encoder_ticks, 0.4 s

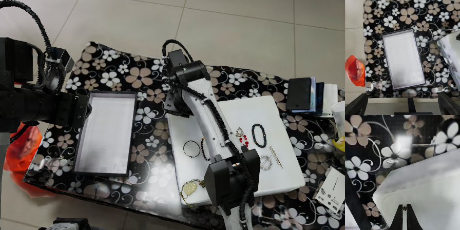R joints 32 139 137 -81 0 31, 420 35 112, 10 7 -99, 2 -100 -7, 6. L joints 13 76 99 -84 6 12, 274 274 322, 49 1 -87, -1 -100 -2, 94. Camera 63 -19 812, 44 10 -89, 22 -97 0
2411,3629,3612,1122,2042,2401,6,2194,2917,3177,1093,2115,2188,94

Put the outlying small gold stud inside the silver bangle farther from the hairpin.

2412,3628,3656,1088,2044,2402,1,2194,2917,3177,1093,2115,2188,94
